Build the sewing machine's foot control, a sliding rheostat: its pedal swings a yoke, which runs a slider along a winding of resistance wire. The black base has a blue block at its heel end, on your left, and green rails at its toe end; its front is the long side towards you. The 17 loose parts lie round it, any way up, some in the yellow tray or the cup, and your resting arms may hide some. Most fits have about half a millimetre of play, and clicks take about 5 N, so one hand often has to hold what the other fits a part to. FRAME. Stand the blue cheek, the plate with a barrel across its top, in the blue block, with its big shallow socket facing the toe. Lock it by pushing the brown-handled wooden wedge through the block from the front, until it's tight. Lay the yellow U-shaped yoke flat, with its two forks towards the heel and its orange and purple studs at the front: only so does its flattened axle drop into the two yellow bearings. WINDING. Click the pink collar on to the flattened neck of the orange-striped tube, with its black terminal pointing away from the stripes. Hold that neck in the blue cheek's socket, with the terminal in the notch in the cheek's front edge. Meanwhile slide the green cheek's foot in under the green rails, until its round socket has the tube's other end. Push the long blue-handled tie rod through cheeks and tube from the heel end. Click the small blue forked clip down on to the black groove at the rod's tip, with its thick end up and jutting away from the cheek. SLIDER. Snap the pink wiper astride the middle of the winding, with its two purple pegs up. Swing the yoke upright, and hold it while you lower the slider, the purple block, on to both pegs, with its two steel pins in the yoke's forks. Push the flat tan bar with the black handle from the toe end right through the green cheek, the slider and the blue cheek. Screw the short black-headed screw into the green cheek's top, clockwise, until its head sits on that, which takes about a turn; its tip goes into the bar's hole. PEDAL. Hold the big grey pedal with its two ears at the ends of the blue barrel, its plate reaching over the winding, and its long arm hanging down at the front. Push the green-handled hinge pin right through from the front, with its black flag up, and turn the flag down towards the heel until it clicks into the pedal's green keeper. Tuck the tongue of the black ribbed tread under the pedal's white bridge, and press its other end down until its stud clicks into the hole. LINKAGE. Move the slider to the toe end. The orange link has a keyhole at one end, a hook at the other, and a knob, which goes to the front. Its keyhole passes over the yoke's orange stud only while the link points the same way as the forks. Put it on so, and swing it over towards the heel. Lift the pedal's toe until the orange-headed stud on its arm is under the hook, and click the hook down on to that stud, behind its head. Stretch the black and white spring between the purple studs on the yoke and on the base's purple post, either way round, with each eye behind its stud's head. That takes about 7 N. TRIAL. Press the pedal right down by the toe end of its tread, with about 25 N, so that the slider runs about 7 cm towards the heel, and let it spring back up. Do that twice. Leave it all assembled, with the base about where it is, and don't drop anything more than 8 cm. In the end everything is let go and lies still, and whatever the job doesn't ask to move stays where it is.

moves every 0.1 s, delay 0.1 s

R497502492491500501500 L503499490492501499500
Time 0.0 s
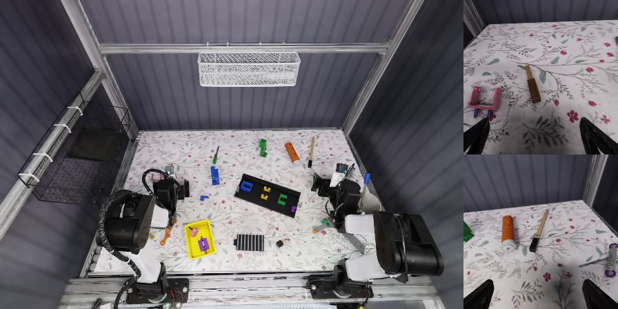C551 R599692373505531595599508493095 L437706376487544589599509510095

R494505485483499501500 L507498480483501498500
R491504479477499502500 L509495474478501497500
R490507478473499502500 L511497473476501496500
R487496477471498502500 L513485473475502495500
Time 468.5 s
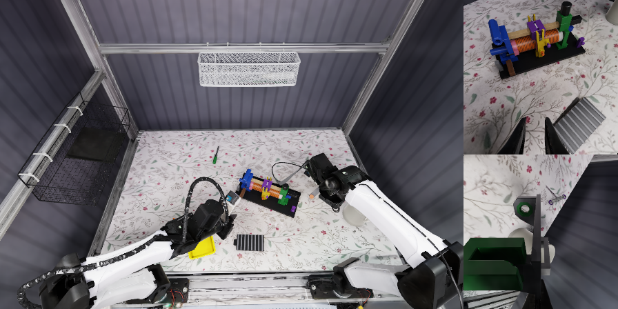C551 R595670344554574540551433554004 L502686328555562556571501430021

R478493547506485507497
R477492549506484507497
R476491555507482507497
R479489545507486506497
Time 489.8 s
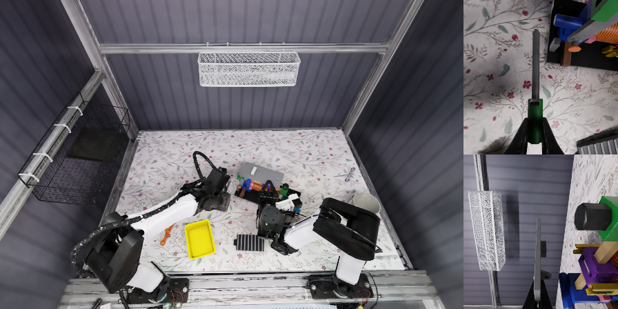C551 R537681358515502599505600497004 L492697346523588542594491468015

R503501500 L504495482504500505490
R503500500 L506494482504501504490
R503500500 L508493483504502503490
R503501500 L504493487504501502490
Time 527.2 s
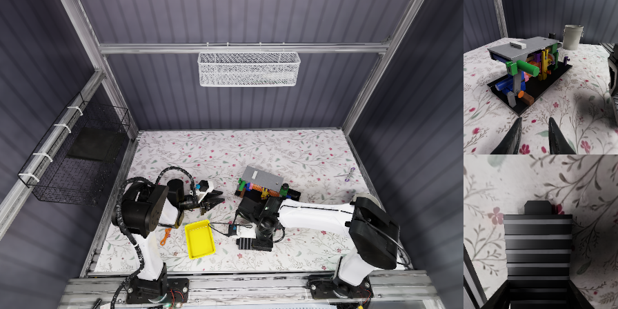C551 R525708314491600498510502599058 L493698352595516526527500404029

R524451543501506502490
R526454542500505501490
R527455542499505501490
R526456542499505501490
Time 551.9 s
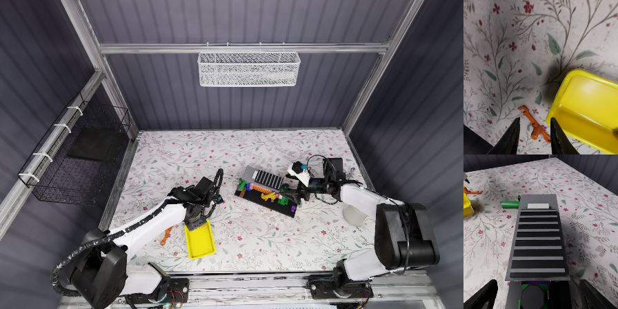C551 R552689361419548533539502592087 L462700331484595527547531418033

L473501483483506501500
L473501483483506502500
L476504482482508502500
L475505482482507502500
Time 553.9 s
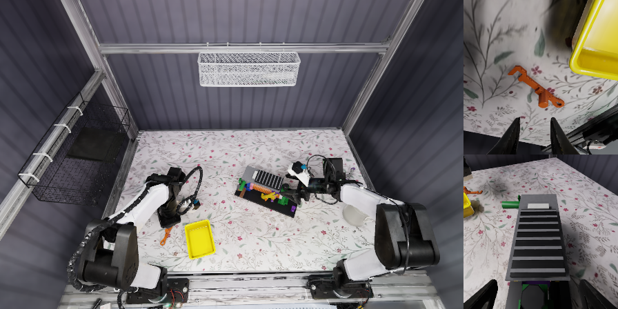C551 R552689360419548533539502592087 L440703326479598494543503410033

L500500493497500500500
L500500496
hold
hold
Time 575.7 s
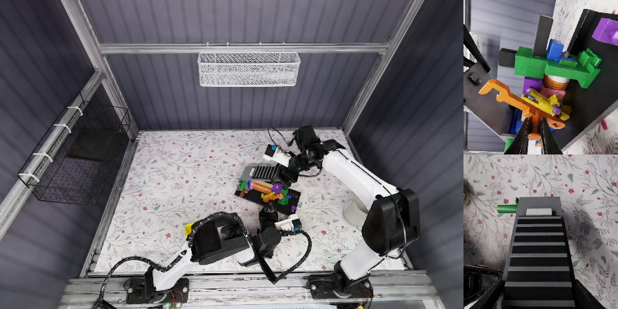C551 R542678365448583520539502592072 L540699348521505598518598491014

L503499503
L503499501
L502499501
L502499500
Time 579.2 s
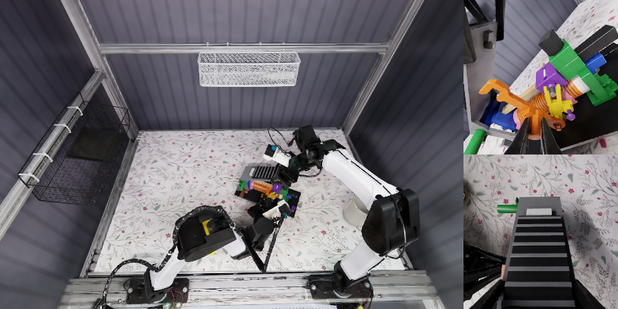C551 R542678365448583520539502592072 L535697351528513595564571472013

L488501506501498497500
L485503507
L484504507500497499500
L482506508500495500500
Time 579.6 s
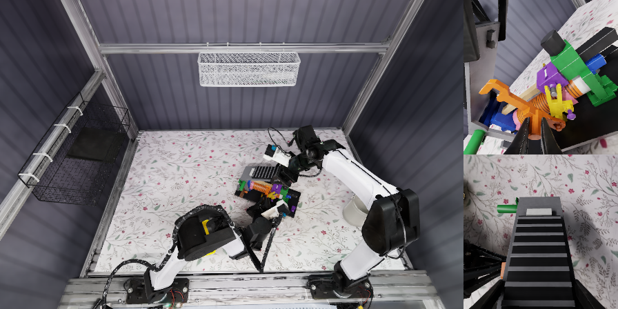C551 R542678365448583520539502592072 L534697352530512595565570470014

L481508508500494502500
L479510509500493503500
L477512510499493503500
L477513510499492504500
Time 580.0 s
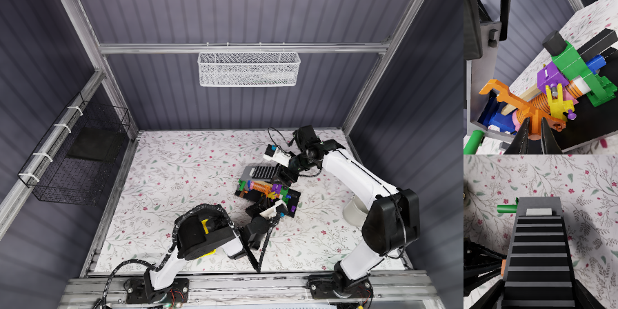C551 R542678365448583520539502592072 L534697352533511594566568469014

L478513510499491504500
L478513509499491505500
L478513509499491505500
L478513509499491505500
L478513509499491506500
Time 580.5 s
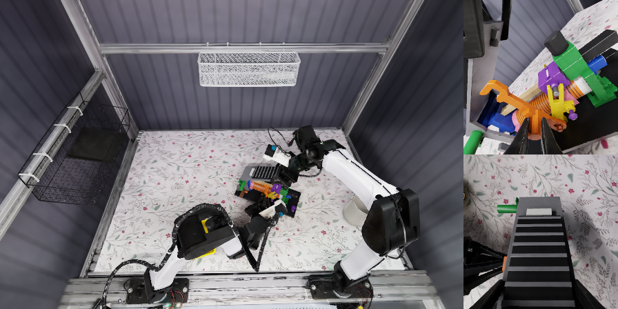C551 R542678365448583520539502592072 L534697352533511594567567468014

L479513508499491506500
L481512507499491506500
L482512506499492506509
L484512505499492506500
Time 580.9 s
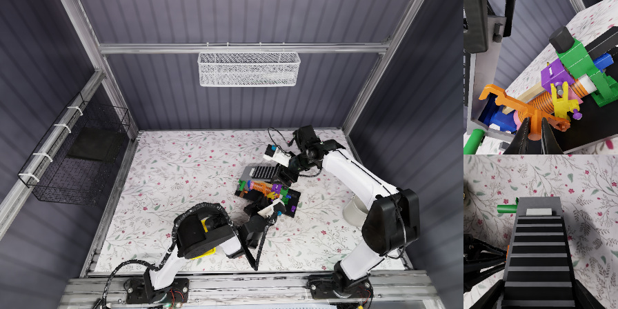C551 R542678365448583520539502592072 L532697353532511594568567469015

L486511503500493506500
L495507499500497504500
L503500495
L504499495
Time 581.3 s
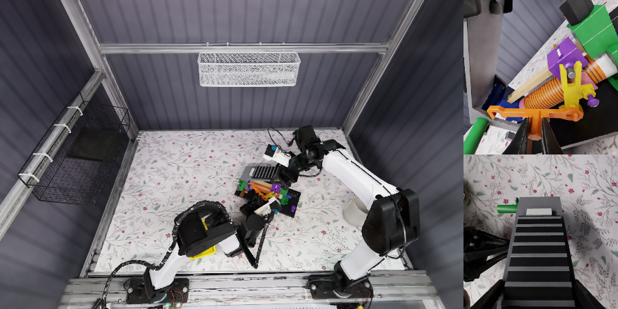C551 R542678365448583520539502592072 L527700355526513596566570473015

L504499496
L504499497
L504499497
L504498498
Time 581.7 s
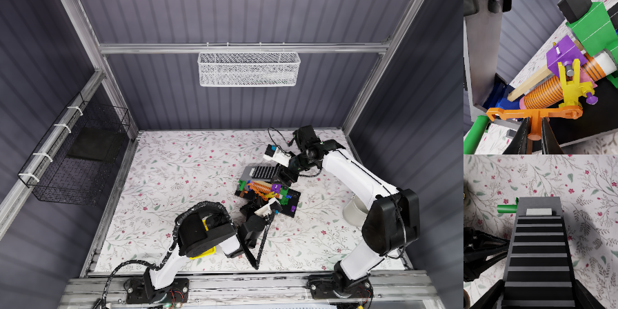C551 R542678365448583520539502592072 L527701355524513596566571474015

L504498498
L504498499
L504498499
L504498499
L504498499
L504498499
L504498499
L504498499
R500501502503500504490 L501498499503500491490
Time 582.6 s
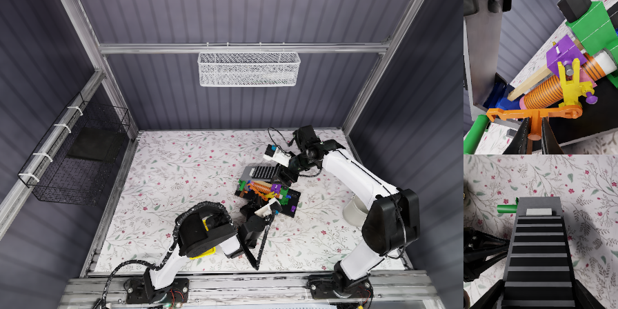C551 R542678365448583520539502592072 L527701355524513596566571474015

R500501505506499508490 L498497498507498483490
R501504502505499508490 L497500499504498481486
R501505501504499507490 L498501499500499482487
R501505500503499505490 L499502500496501485487
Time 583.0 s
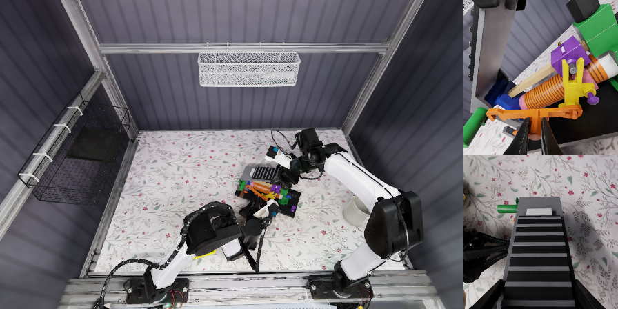C551 R542679364445580521539502592072 L527702354523507597573565479014

R502506500502499505490 L499505501494501486490
R501505500502499504490 L500504501495502489490
R501504500501499503490 L498504502494502488490
R500503500 L497504503493503487490
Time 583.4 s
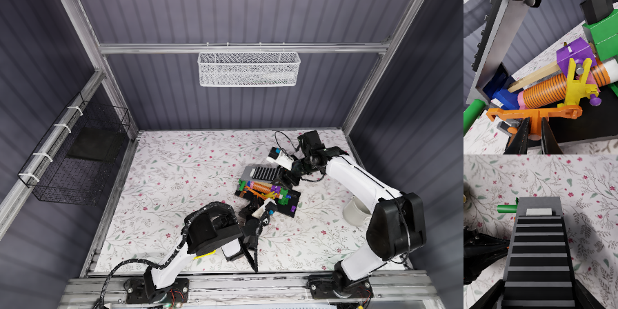C551 R543680364442578522539502592072 L526703354522507597580556478014

R500502500 L498504502494503489490
R500502500 L499502502496503493490
R500503500 L499501502497503497490
R500502500 L499501502497503498490
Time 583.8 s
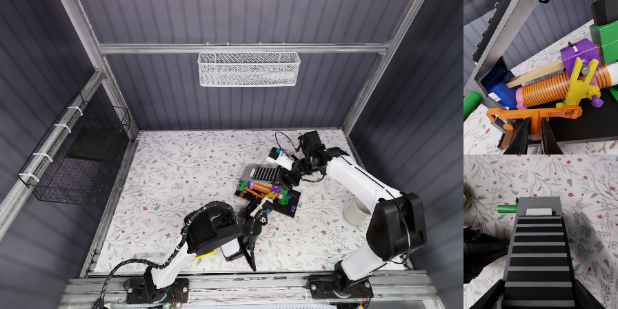C551 R543680364441578523539502592072 L525704355523508597585547476014

L499500502498503499490
L500500502498503499490
hold
hold
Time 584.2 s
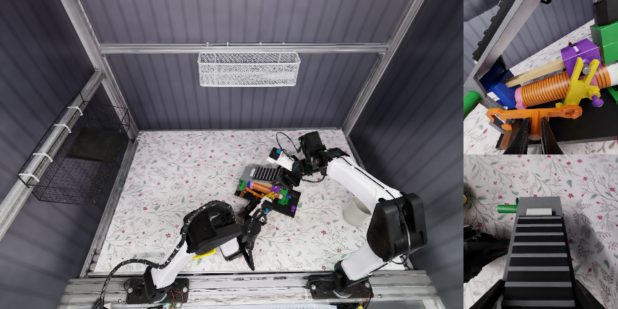C551 R543680364441577523538502592072 L525704355525509596585546474014

hold
hold
hold
hold
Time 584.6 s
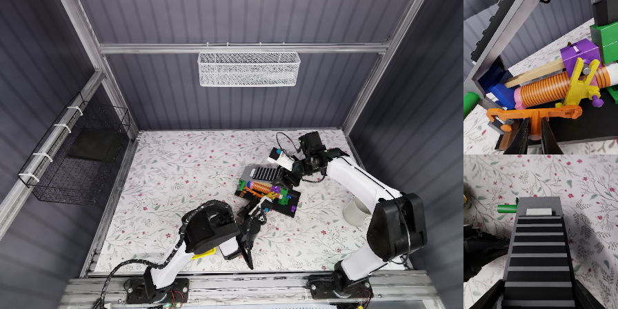C551 R543680364441577523538502592072 L525704355526510596585545472014

hold
R500501500 L501502501496503495490
R500502500501500501490 L503504503491507490490
R500502500 L501505503491506487490
L499505502492503486490
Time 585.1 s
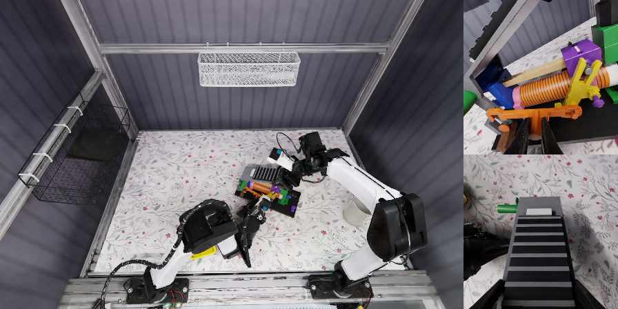C551 R543681364440577523538502592072 L525704356529513595586540468014

L499504501496500490490
L500502501498499494490
L500501501499499497490
hold
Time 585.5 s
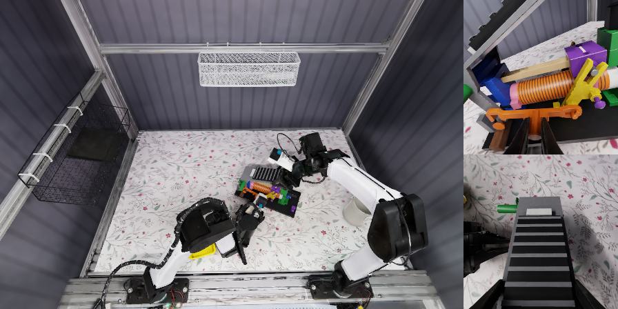C551 R543681364440576523538502592072 L525705356532515594588531465014

hold
hold
hold
L500502500498500493490
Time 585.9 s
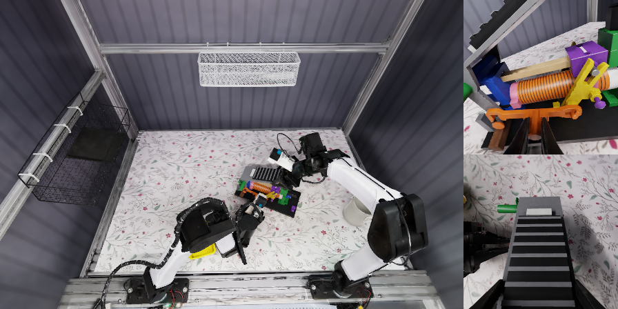C551 R543681364440576523538502592072 L525705356532515594589530465014

L500503500495500487490
L500504500494500486490
L500504501494500486490
L500504501495500487490
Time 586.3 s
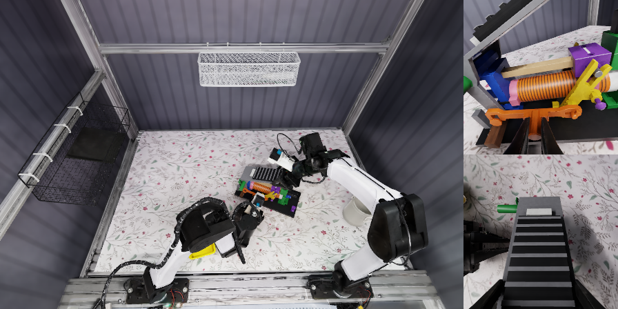C551 R543681364440576523538502592072 L525706356532516593591522465014

L500504500495501487490
L500504501496501488490
L500505501496500489490
L500504501497500491490
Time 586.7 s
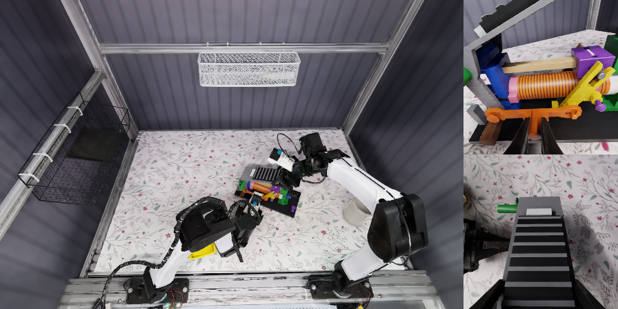C551 R543681364440576523538502592072 L525707356534517593592513464014

L500504501498500493490
L501502500501500500490
L501499499503501506490
L501499499503501506490
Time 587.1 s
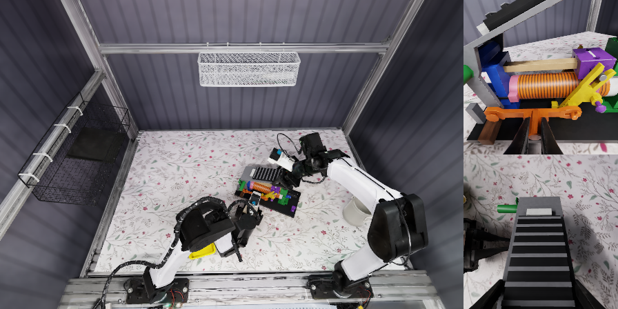C551 R543681364440576523538502592072 L525707356534517592593510464014

L501500499503501505490
L501500499502500504490
L501500500502500504490
L501500500502500504490
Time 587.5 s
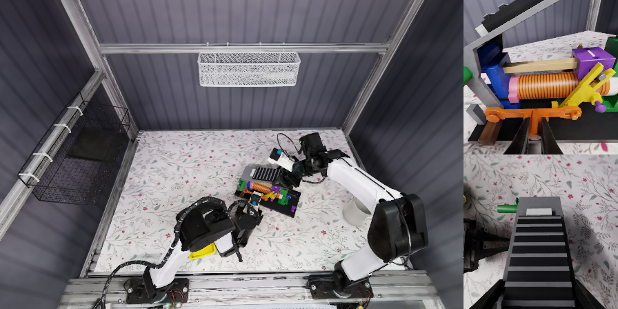C551 R543681364440576523538502592072 L525707356534517592592512464014

R500500500500500500517 L501500499502500504514
R500500500500500500517 L501500500502500503511
R500500500500500500516 L501500500502500502509
L505500497
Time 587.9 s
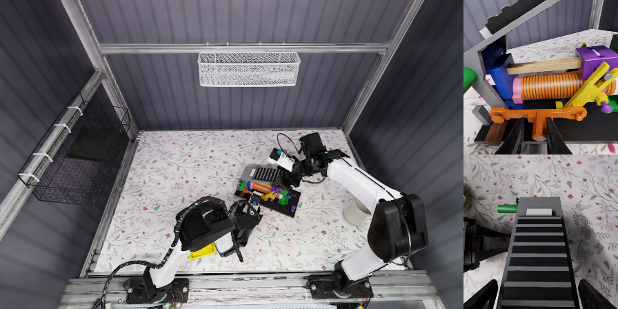C551 R543681364440576524538502592087 L524707357532517593592516465025

L505500498
L505501498
L504501498
L504501497
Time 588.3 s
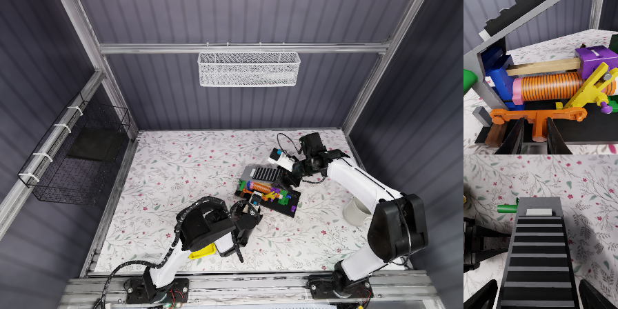C551 R543681364440576524538502592088 L524706357532516593592517466025

L504502497
L503502497
L502502498
L502502499
L502502499
L501502499
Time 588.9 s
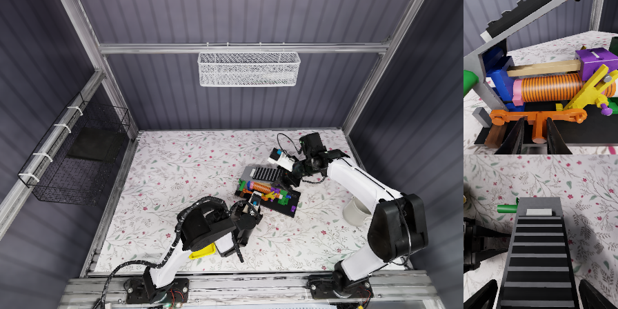C551 R543681364440576524538502592088 L524706357532515594593516466025

L502502499
L502502499
L501502499
L501502499
L501502499
L500502499
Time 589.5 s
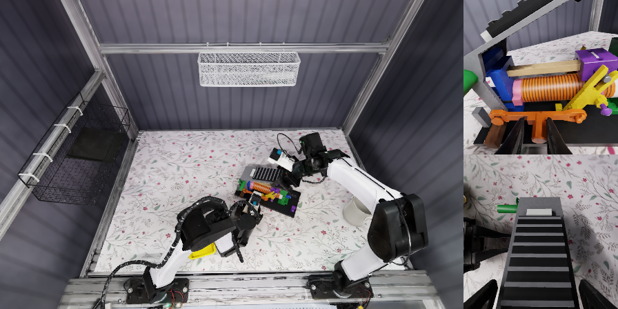C551 R543681364440576524538502592088 L524706357532515593593515466025

hold
R509492493498500499500 L497504486498502502500
R519485486495501499500 L494505474496503503500
R530477490494507498500 L487504464491507508500
R536470497494514497500 L482496463488511510500
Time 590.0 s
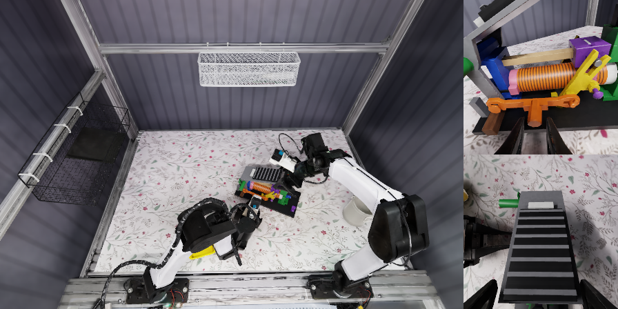C551 R546681362441578522539505592088 L523709352535520592591517462025

R537472506495519497500 L476484468485512510500
R538482509494522496500 L473485469481514511500
R540495510492524495500 L470491468478514512500
R540501511492525494500 L466498467476514514500
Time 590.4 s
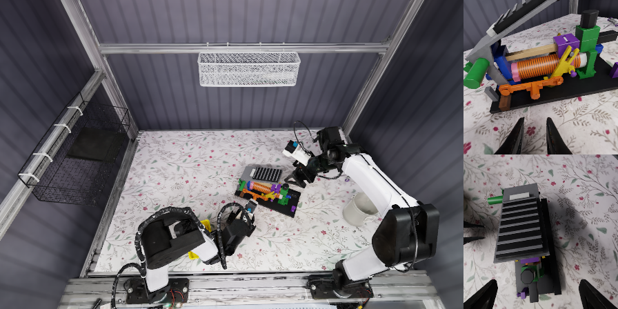C551 R557674364446579528554508584088 L518701342545533583584517448025

R530501509494520495500 L470509472479511514500
R529503510495519495500 L470511470478511514500
R531505511495520496500 L468510467476511513500
R530505511496518496500 L471503471478509510500
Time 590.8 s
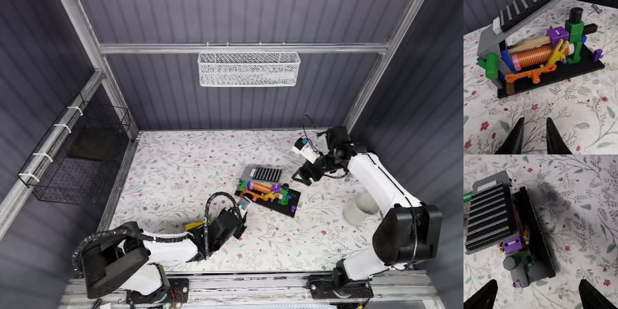C551 R566675366454583532569511571088 L510696335551550570576512437025

R530508511496518496460 L478486479484507504500
R529511511495518496460 L485476487488505500500
R529513511495519496465 L486470491491504498500
R535518512494522496485 L491476493494503498500
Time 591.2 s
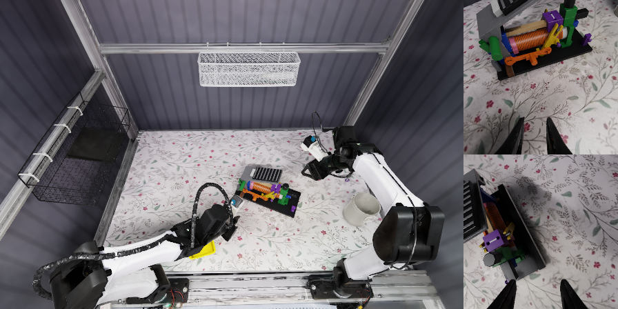C551 R574677369461585536580512559046 L504691330553560560572504431025

R539520512493525495492 L495488494496502499500
R543523513493527495500 L497499494497502501500
R545524513493528495500 L497500497
R545523513493528495500 L498497499
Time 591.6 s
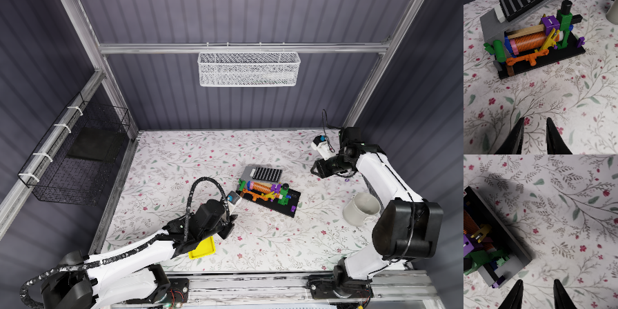C551 R585681372472588538591512539035 L503687329555562556571501429025

R546522513494529495500 L498495501
R546521513494529495500 L499494501
R546520514495529495500 L499494501
R546520514496529495500 L500494501
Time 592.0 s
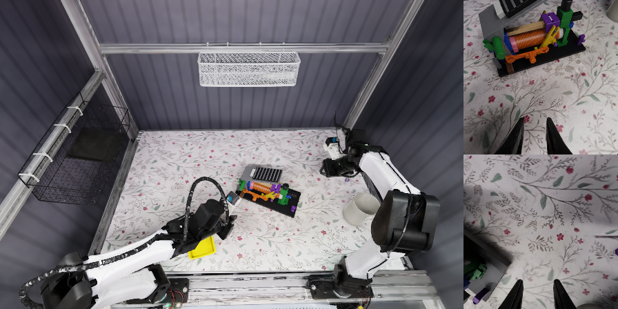C551 R597688374484591538598512513035 L502687328555563555571500429025

R547518515497529495500 L501496501
R548515516498530495500 L501497501
R548514517498530494500 L501498501
R548512518499530494500 L501498501
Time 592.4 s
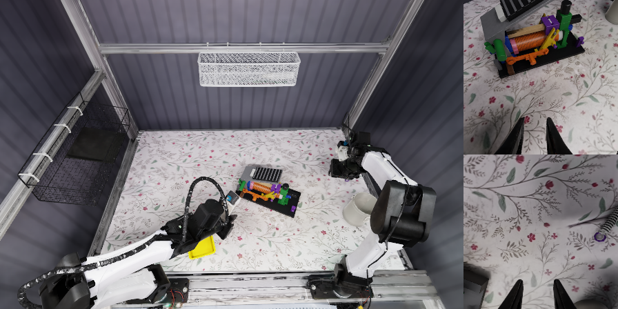C551 R609695376495594535599510487035 L502686328555562556571500429025

R548511517500529493500 L500500501
R537506513500522494500
R535506511500521494500
R532505511500519494500
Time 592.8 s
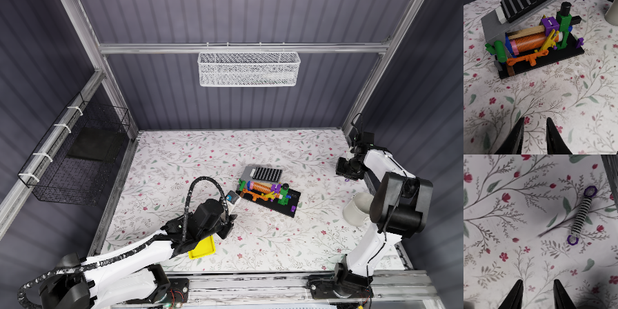C551 R619700379505595532593507464035 L502686329555562556571500429025

R533506511500519494500
R528504509500516495500
R525503508500513495500
R522502508500511495500
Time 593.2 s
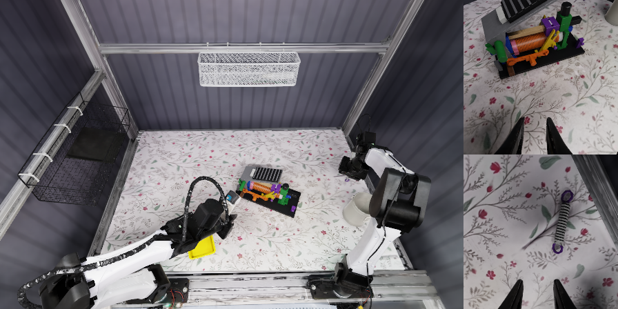C551 R625702381511595530587505451035 L502686329555562556571500430025

R521503508500510495500
R520504507500509495500
R519503506500509495500
R519502507500508495500
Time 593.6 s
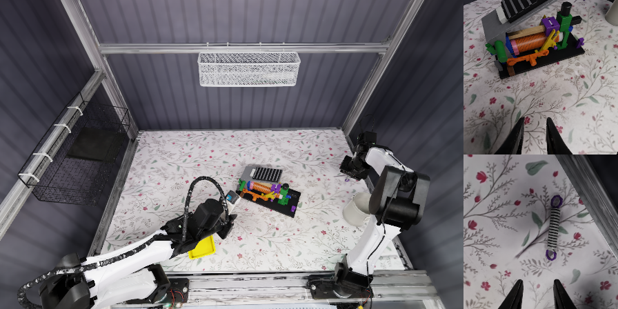C551 R628704382514595529584504446035 L502686329555562556571500430025

R520502508500508495500
R518501507500507496500
R515501505500506496500
R513499504500505496500
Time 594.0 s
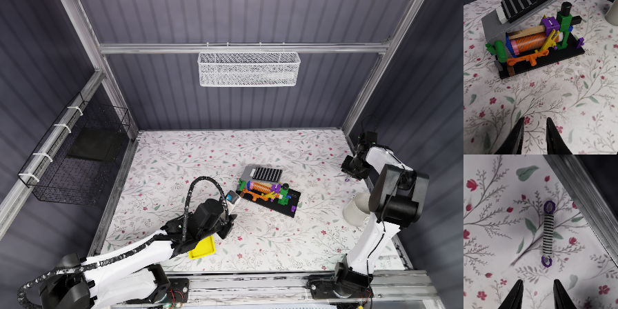C551 R631705383516595528581503442035 L502686329555562556571500430025

R511499504500504496500
R511499504500504496500
R511499504500504496500
R510499503500503496500
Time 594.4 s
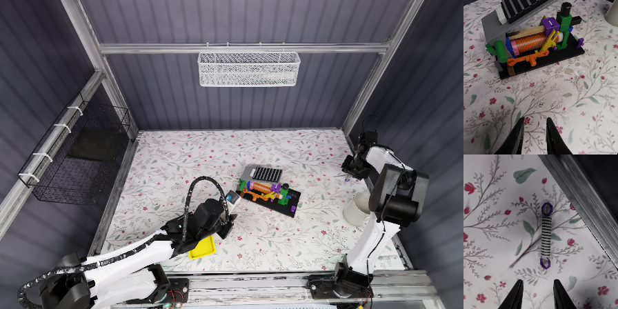C551 R632705383517595528581503441035 L502686329555562556571500430025

R507500501500502497500
R504500500
hold
hold
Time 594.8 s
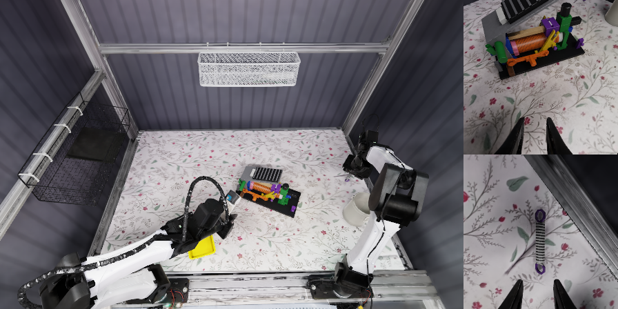C551 R634704384521594527579500439035 L502686329555562556571500429025

hold
hold
R500510502496499504500
R502518504493499506500
R501520503492499507500
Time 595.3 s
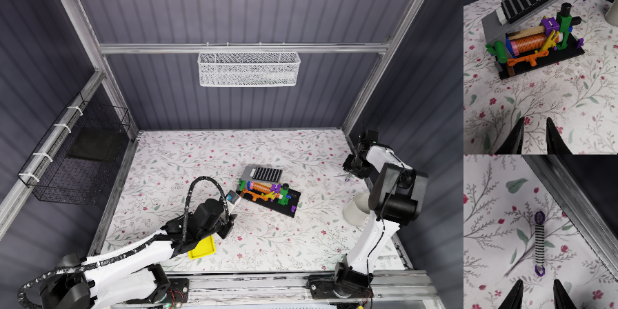C551 R635705385521594527579500439035 L502686329555562556571500429025

R499519500494499506500
R496515498496498504500
R497511501499498502500
R498510503
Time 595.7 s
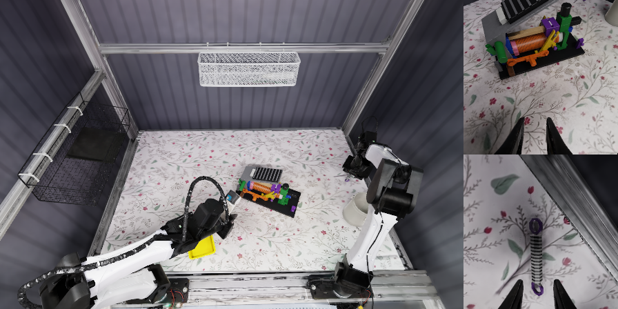C551 R637711386518596521578499438035 L502686329555562556571500429025

R498507504
R497508502
R497508501499498502500
R497510500499498502500
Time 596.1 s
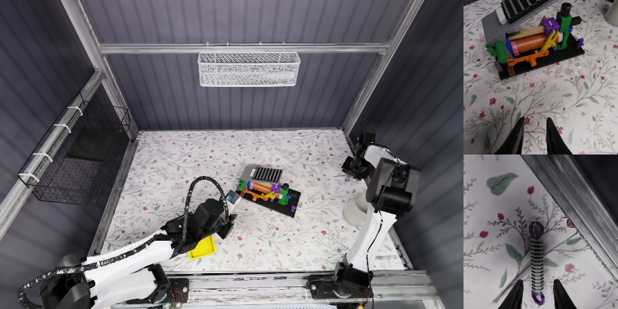C551 R637714387518596521578499438035 L502686329555562556571500429024

R497511499499498503500
R497508500499498503500
R496505499
R496503499
